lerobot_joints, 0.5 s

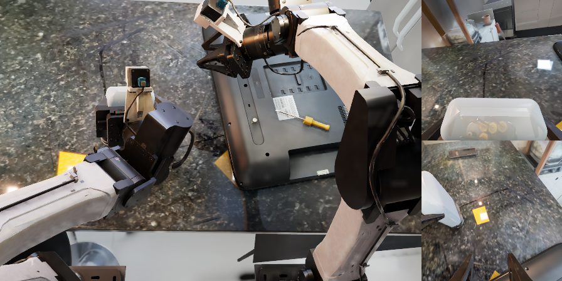R joints 10 111 85 -36 -50 -54, 419 -26 167, 17 80 -57, 97 -22 -2, 42. L joints -42 80 34 5 -54 -20, 328 117 142, 87 30 -39, 21 -94 -26, 89. Camera 3 -6 716, 39 -5 -92, -1 -100 5
{"right_j1.pos": 9.7, "right_j2.pos": 110.6, "right_j3.pos": 84.8, "right_j4.pos": -36.1, "right_j5.pos": -49.5, "right_j6.pos": -53.8, "right_grip.pos": 44, "left_j1.pos": -41.9, "left_j2.pos": 80.3, "left_j3.pos": 33.7, "left_j4.pos": 5.1, "left_j5.pos": -53.7, "left_j6.pos": -19.6, "left_grip.pos": 94}

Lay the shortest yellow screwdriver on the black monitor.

{"right_j1.pos": 9.7, "right_j2.pos": 110.6, "right_j3.pos": 84.8, "right_j4.pos": -36.1, "right_j5.pos": -49.5, "right_j6.pos": -53.8, "right_grip.pos": 46, "left_j1.pos": -40.3, "left_j2.pos": 77.4, "left_j3.pos": 30.8, "left_j4.pos": 7.4, "left_j5.pos": -51.3, "left_j6.pos": -21.3, "left_grip.pos": 51}
